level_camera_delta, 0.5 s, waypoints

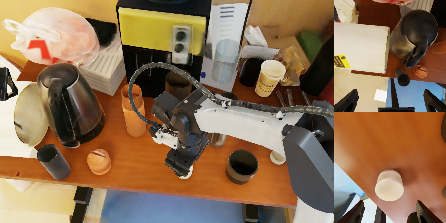R 60 673 320, 1 100 0, 57 0 82, 75. L -358 424 358, 1 88 47, 100 -2 1, 93. Camera 735, 1 81 59, 100 -1 0

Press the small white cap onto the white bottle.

R499542502500500500499
